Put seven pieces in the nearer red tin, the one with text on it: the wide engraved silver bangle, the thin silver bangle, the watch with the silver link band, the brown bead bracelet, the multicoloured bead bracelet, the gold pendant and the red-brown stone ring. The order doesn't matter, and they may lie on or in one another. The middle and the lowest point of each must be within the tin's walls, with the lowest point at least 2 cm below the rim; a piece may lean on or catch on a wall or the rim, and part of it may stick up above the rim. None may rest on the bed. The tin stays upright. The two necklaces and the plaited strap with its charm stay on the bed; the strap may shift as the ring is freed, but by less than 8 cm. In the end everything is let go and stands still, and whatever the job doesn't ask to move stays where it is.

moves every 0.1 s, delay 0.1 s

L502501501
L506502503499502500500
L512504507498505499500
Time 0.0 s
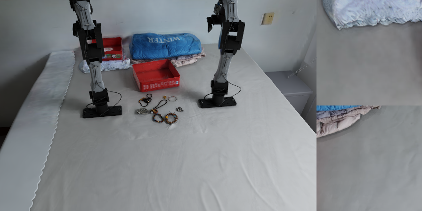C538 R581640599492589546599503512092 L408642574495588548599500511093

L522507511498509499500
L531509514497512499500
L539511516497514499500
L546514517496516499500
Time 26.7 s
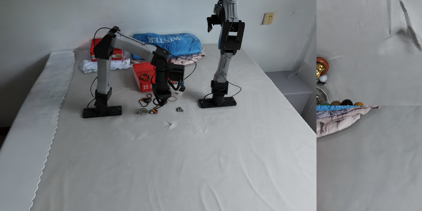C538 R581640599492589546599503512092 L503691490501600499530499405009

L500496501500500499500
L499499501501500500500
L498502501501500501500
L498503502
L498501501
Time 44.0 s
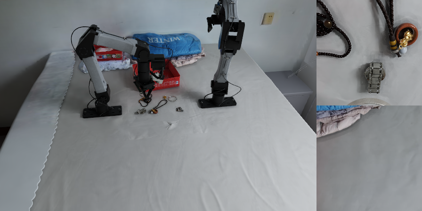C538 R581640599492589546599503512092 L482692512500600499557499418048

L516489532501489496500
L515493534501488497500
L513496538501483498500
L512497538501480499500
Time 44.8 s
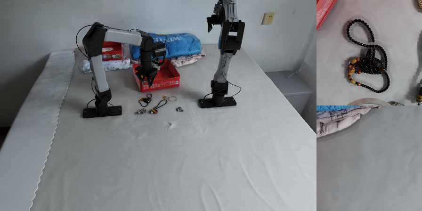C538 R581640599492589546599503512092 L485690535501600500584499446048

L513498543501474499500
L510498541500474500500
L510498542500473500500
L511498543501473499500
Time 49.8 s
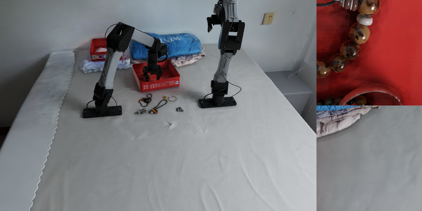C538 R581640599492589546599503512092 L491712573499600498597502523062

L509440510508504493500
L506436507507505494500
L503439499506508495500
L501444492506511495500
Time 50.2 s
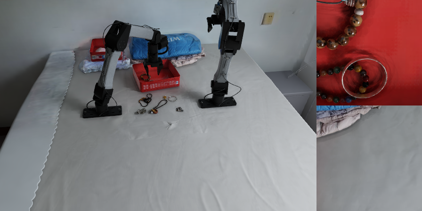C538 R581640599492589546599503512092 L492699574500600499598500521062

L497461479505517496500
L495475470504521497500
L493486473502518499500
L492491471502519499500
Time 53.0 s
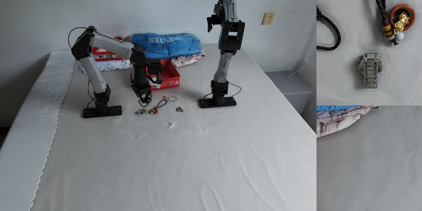C538 R581640599492589546599503512092 L478695506501600499549499413051

L500502499500502500500
L499504500500501501500
L499504500
L499502500
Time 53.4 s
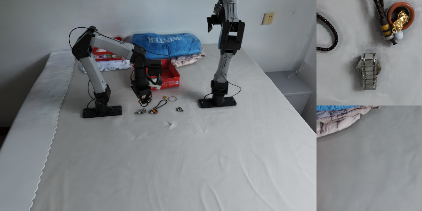C538 R581640599492589546599503512092 L478696506500600499549499413051

hold
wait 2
L499511500500500500500
L498522500500498500500
L495528500500497501500
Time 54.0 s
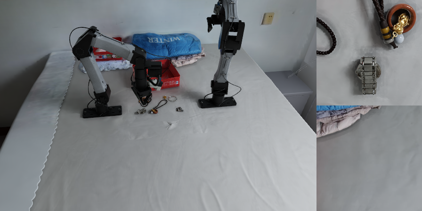C538 R581640599492589546599503512092 L479699506501600499549499413051

L495528500500497502500
L496525500500497502500
L497523500
L497519500
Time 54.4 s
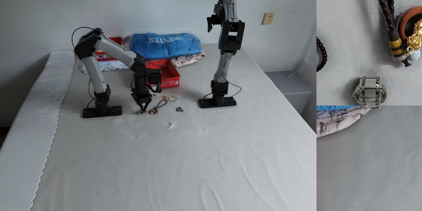C538 R581640599492589546599503512092 L478709506500600499550499413051

L498515500
L498511500
L499509500
L499505500500499500495
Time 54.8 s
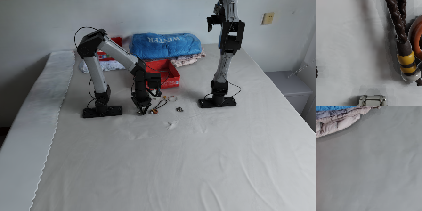C538 R581640599492589546599503512092 L477714506500600499550500414051

L499502500500499500495
L499501500500499500492
L498501500500499500492
L498501500500499501492
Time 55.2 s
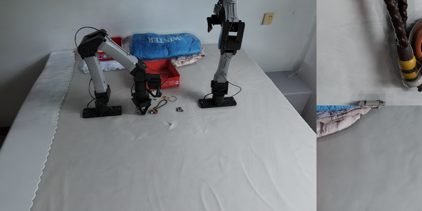C538 R581640599492589546599503512092 L478714506500600499550499414042

L498501500500499501492
L498501500500499501492
L498501500500499501492
L498501500500499501492
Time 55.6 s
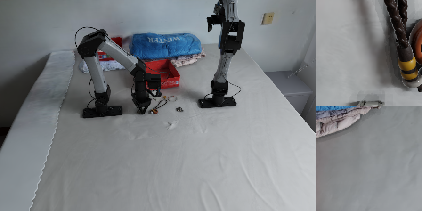C538 R581640599492589546599503512092 L478714506500600499550499414030

L498501500500499501492
L498501500500499501495
L498501500500499501495
L505486500500499497506
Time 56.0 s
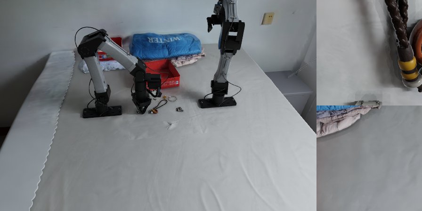C538 R581640599492589546599503512092 L478714506500600499551499414028

L512471501500500493500
L512458501500500492500
L518447501500500490500
L515445505500500491500
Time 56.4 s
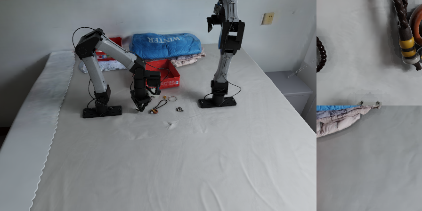C538 R581640599492589546599503512092 L477708506499600499551500414028

L512446510501499492500
L512453515500499495500
L512459519500500497500
L510474513
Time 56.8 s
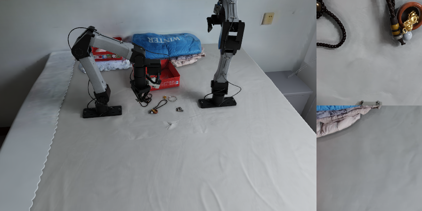C538 R581640599492589546599503512092 L477695508500600499553500415028

L507488506500503498500
L503496501500503499500
L502498500
L502497500
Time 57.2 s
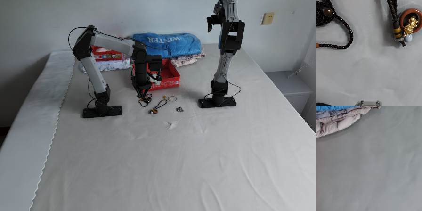C538 R581640599492589546599503512092 L478692509499600499553500415028

L500497501
L500497501
L501497501
L501497501
L501497501
L501497501
L501497501
L501497501
L501497501
L501497501
L501497501
L501497500
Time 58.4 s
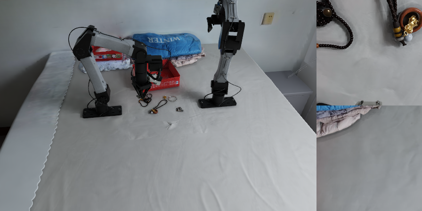C538 R581640599492589546599503512092 L478692509499600499551500414028

L501497500
L506493513500500498500
L512489527501499496500
L515487531501499495500
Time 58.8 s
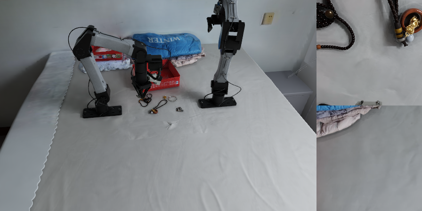C538 R581640599492589546599503512092 L479692511500600499552499414028

L514490535501501497500
L512494539
L511497543
L511497544501503499500
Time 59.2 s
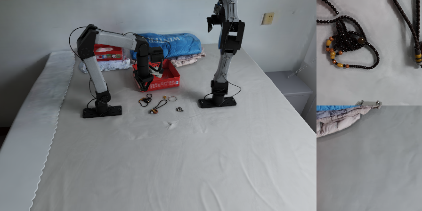C538 R581640599492589546599503512092 L481690523502600500554499416028

L512497544501504498500
L513496545501504498500
L514497546502504498500
L513497546502503498500
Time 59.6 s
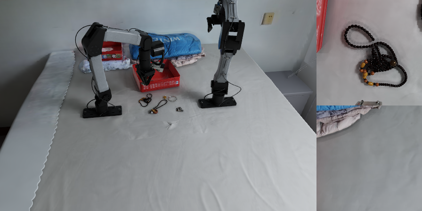C538 R581640599492589546599503512092 L483690537501600499554499416028

L511498545501503499500
L509498545
L509500545500503500500
L509501544
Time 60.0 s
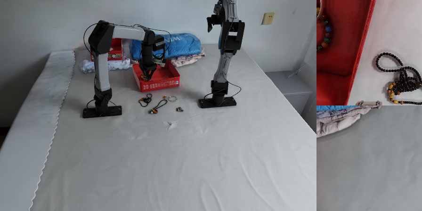C538 R581640599492589546599503512092 L485690551502600500553499415028

L510504545501502499500
L510506544
L507505532
L507509532
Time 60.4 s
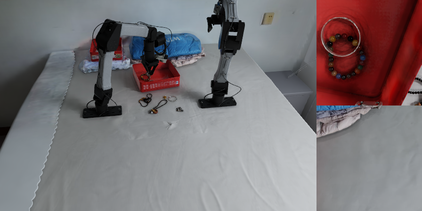C538 R581640599492589546599503512092 L488692564502600500553499415028

L508513535
L509520540
L508525540
L508528537
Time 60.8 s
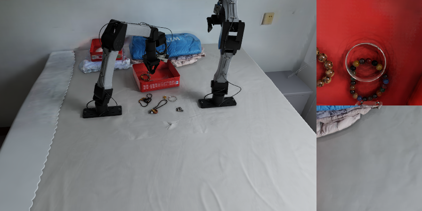C538 R581640599492589546599503512092 L489697574502600500552499415028

L507528534
L506520525
L505517521
L506515521
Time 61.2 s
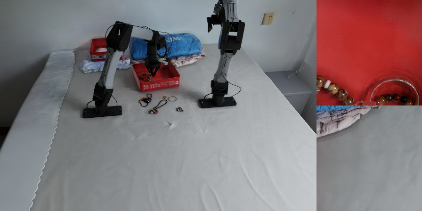C538 R581640599492589546599503512092 L490705582501600499552499414028

L506516522
L504516519
L504511515
L504508509
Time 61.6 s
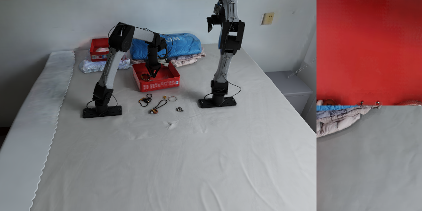C538 R581640599492589546599503512092 L491710586501600499551499414028

L504506505501500499500
L502507501500500500500
L501509497
L501511495498500502500
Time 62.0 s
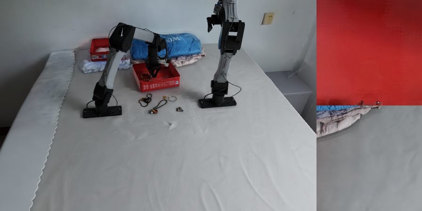C538 R581640599492589546599503512092 L492711587502600500551499414028

L499511493497500502500
L500510494498500502500
L500510494498500502500
L500509495
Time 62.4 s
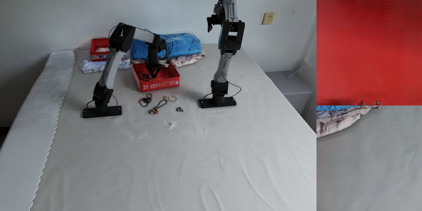C538 R581640599492589546599503512092 L491712587502600500551499414028

L501508496
L501508496
L501508496
L501508496
L501508496
L502507497
L502506497
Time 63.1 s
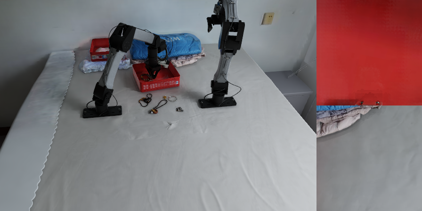C538 R581640599492589546599503512092 L491712586501600499551499414028

L501504499
L501502500
hold
hold
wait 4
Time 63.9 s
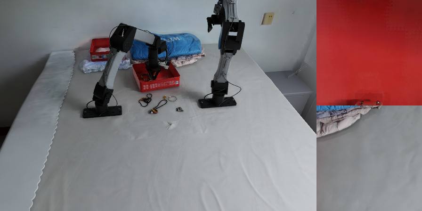C538 R581640599492589546599503512092 L491713586500600498550498414028

hold
hold
L500499500500499500515
L500499500500499500515
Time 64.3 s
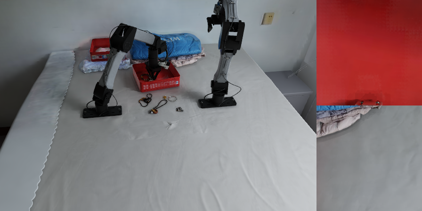C538 R581640599492589546599503512092 L491714586500600498551498414031

L503485501501500498509
L505471501503500497500
L508458502504500495500
L512446505507500493500
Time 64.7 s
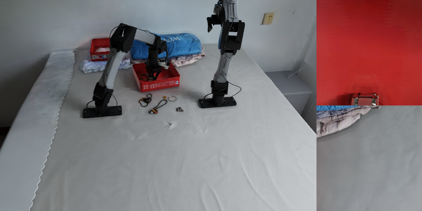C538 R581640599492589546599503512092 L491713585499600497551498414042

L512437503507500493500
L511433498507500494500
L513438489506500494500
L515444483505500494500
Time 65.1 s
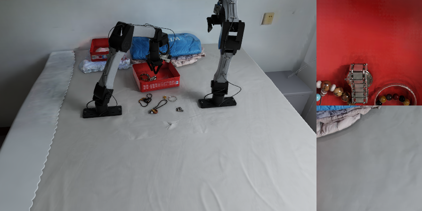C538 R581640599492589546599503512092 L494700584501600499551499414042

L514459473503500496508
L513473467501500498508
L508481474
L509486472501499498506
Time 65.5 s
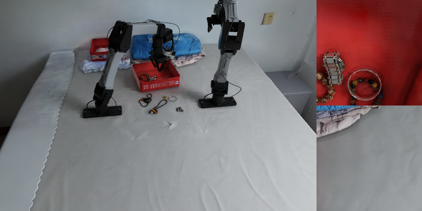C538 R581640599492589546599503512092 L499692575502600500548499413050

L512487471501498497506
L517485464501499497508
L520484462502499496506
L519486462502499496508
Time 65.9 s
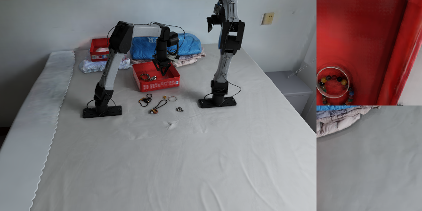C538 R581640599492589546599503512092 L504692565500600499547499412059

L518487463502498496506
L517496466500498498506
L515504468499497500500
L511505477499497501500
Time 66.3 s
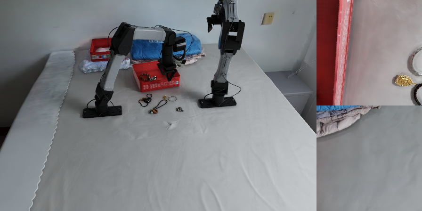C538 R581640599492589546599503512092 L511692552500600499545499411068

L515501477500497499500
L520497477500497497500
L520494481501498496500
L518494483501498497500
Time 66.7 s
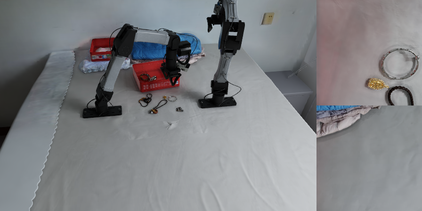C538 R581640599492589546599503512092 L516693543500600499546499411069

L516495486501498497500
L515496486500498497500
L513497488500498497500
L512496491500498497500
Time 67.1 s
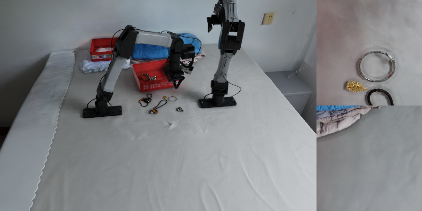C538 R581640599492589546599503512092 L520694537501600500546499411069

L509494495500499497500
L506496498500499498500
L502498500500499499500
L500500500500499500500
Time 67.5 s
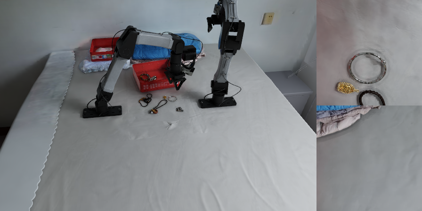C538 R581640599492589546599503512092 L521694535501600500547499412069

L498502499499500501500
L497504499
L497504499
L497504499
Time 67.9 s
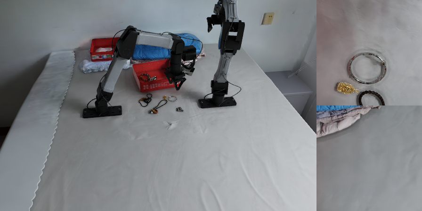C538 R581640599492589546599503512092 L521695535500600500547499412069

L498502499
L498501499
L498501499
L498501499
L498501499
L498501499
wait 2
